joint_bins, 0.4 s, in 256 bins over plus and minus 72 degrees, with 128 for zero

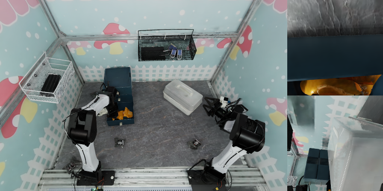R joints -31 106 41 53 -66 68, 413 -373 143, 81 58 -9, 4 -21 -98, 90. L joints -10 110 80 -54 2 -104, 373 241 51, 10 -5 -99, 99 9 9, 31. Camera -119 45 883, 63 0 -78, -1 -100 0

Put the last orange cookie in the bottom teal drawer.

128 128 128 128 128 128 249 128 128 128 128 128 128 0
